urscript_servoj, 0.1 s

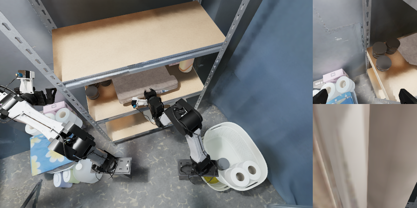R joints 40 121 48 65 20 -87, 429 58 705, 93 34 -13, 13 4 99, 33. L joints 64 91 95 -59 48 49, 275 508 917, 83 2 -55, 0 -100 -3, 95. Camera -123 -11 1549, 47 1 -88, 3 -100 0
servoj([0.7028, 2.1159, 0.8295, 1.1426, 0.3568, -1.5196]) # right
rq_move(167) # right
servoj([1.1201, 1.5826, 1.6507, -1.0355, 0.8392, 0.8570]) # left
rq_move(0) # left

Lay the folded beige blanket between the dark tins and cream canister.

servoj([0.7047, 2.1246, 0.8047, 1.0618, 0.3730, -1.4845]) # right
rq_move(255) # right
